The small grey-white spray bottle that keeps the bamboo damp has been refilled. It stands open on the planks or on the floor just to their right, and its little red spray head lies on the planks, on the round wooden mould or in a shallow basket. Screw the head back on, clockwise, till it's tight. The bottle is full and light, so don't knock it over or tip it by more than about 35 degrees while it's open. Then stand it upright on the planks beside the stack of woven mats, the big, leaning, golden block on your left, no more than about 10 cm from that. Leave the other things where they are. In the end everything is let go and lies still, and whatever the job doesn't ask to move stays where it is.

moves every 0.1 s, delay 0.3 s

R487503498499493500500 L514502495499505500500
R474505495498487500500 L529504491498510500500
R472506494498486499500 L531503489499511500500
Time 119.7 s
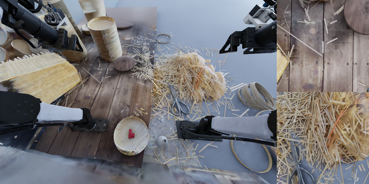C560 R595564334504588547600500492092 L419565344503589545600501491092

R468505491499483499500 L533500485500511500500
R466504488500481499500 L535499481500511500500
R470503489500483499500 L531498482500510500500
R468504487500482500500 L529500480500510500495
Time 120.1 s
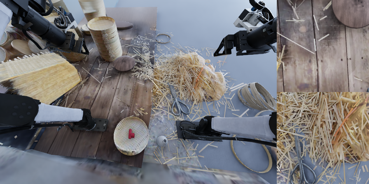C560 R588567333498590544600500504092 L428567342508591541598501479092

R466506485499480500500 L531502478500511500495
R469505486500482500500 L527501479500510500500
R469505485500482500500 L527501477500510500500
R468507482500481500500 L529503475500510500500
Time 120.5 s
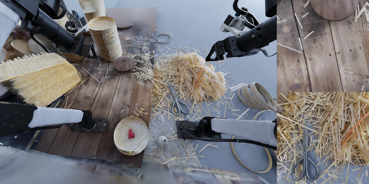C560 R578570330492591541598499522092 L439569337514592538593500464088

R472506484500483500500 L525503477500509500500
R472507482500482500500 L523503476500509500495
R471509480500481500500 L524504473500510501495
R474508482500482501500 L522503476501509500500
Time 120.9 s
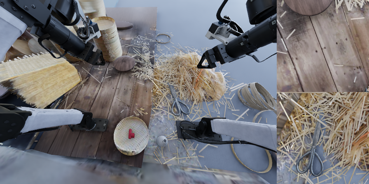C560 R568572325486592537592498540092 L449571330519592533587500451088

R475507481500482501500 L520503474501509500500
R473509479500481501500 L521505472501510500500
R476508480500482501500 L519503475501509500500
R477509479501482501500 L518505475501508500500
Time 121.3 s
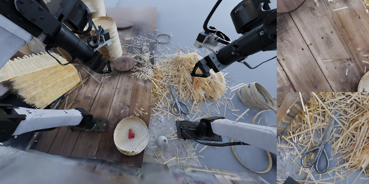C560 R559577318480593530581498558092 L458574320522594528578500438083

R476510477501481501500 L519506472502509499500
R478509478500483501500 L517505475502508499500
R480510477500482501500 L515505474502508499495
R479512475500481500500 L516508472502509499495
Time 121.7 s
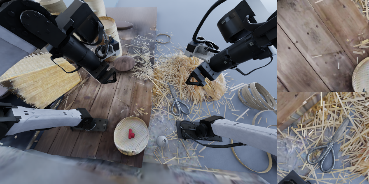C560 R552581311476594525569498573092 L465578311523594523568501427083

R482511477500483501500 L514507475502508499500
R483511476501483501500 L513508474502508499500
R483514474500482500500 L514510472502510499500
R486512476500483500500 L511509475501508498500
